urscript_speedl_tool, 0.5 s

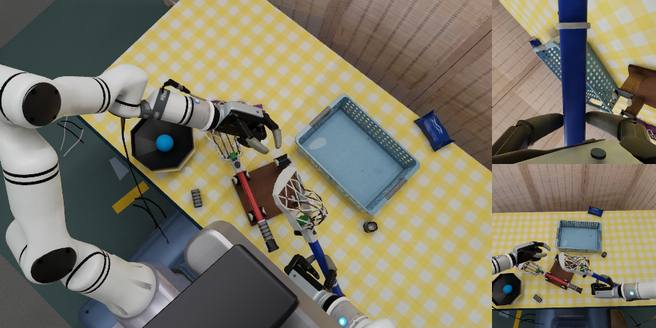R 173 911 -4, 48 50 73, -77 63 8, 21, tips -10 78 127, -9 123 134, -15 89 80, -33 88 75, -52 93 72. L 54 774 219, 63 -9 -77, 63 64 45, 33, tips -7 73 129, -5 129 137, 5 90 80, 22 91 75, 41 97 72. Camera 1110, 0 97 23, 100 0 0

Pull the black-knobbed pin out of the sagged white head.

speedl(in_tool([0.006, -0.007, -0.010, -0.02, 0.25, 0.19]), a=5) # right
rq_move(255) # right
set_thumb([0.000, 0.000, 0.000]) # right
set_index([0.000, 0.000, 0.000]) # right
set_middle([0.000, 0.000, 0.000]) # right
set_ring([0.000, 0.000, 0.000]) # right
set_little([0.000, 0.000, 0.000]) # right
speedl(in_tool([0.078, 0.014, 0.073, 0.15, 0.08, -0.23]), a=5) # left
rq_move(154) # left
set_thumb([0.000, 0.000, 0.000]) # left
set_index([0.000, 0.000, 0.000]) # left
set_middle([0.000, 0.000, 0.000]) # left
set_ring([0.000, 0.000, 0.000]) # left
set_little([0.000, 0.000, 0.000]) # left
